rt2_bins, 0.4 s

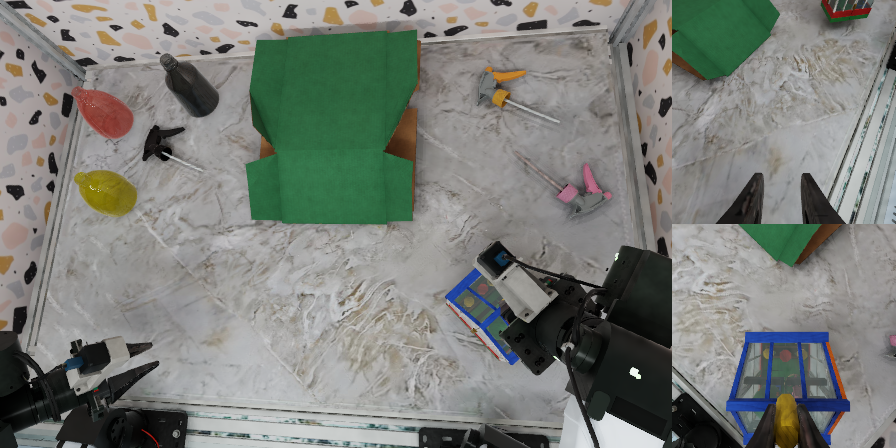R 216 -323 214, 37 33 -87, 69 -73 2, 16. L 130 187 188, 41 -68 -61, -86 -51 0, 26. Camera 146 -210 844, 27 18 -95, 4 -98 -17

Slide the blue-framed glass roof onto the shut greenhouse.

0 126 88 128 128 129 101 255 128 128 128 128 128 128 181
